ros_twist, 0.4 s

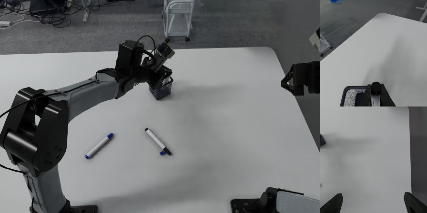R 272 -348 305, 48 2 -88, 2 -100 -1, 92. L 454 -29 136, 44 -76 -49, -86 -51 1, 14. Camera -2 16 698, 49 -2 -87, -4 -100 0

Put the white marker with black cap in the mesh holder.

right_twist: {linear: {x: -0.001, y: 0.005, z: -0.004}, angular: {x: 0.00, y: 0.01, z: 0.00}}
right_gripper: {position: 0.088}
left_twist: {linear: {x: -0.006, y: -0.003, z: -0.055}, angular: {x: 0.03, y: 0.04, z: 0.00}}
left_gripper: {position: 0.000}
